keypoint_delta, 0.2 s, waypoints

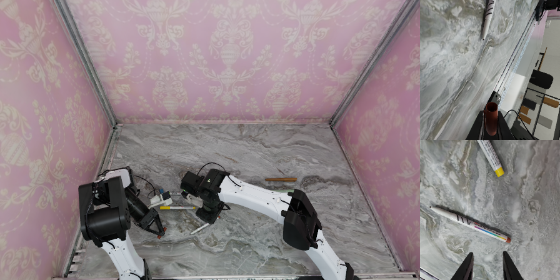R 18 829 316, 0 100 0, 52 0 86, 31. L -156 819 253, 66 58 -47, 48 -81 -33, 13. Camera 891, 1 78 63, 100 -2 0

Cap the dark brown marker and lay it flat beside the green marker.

R499495495526501499472499505 L500500500497506502503494498
